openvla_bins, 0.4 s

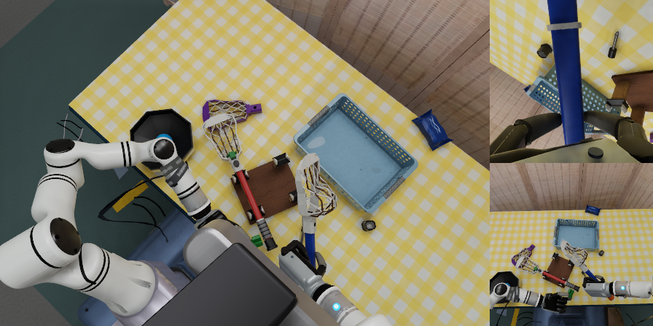R 156 212 894, 51 -31 80, -86 -16 48, 21, tips -10 78 127, -9 124 134, -15 89 80, -33 88 75, -52 93 72. L 13 196 909, 81 21 -55, 21 77 60, 14, tips -7 81 127, -5 121 134, 5 90 80, 22 91 75, 41 97 72. Camera 1110, 0 -23 -97

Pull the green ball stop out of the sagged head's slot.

128 128 128 128 128 128 0 128 128 128 128 128 128 128 128 128 128 128 128 128 128 128 132 147 143 91 85 142 0 128 128 128 128 128 128 128 128 128 128 128 128 128 128 128
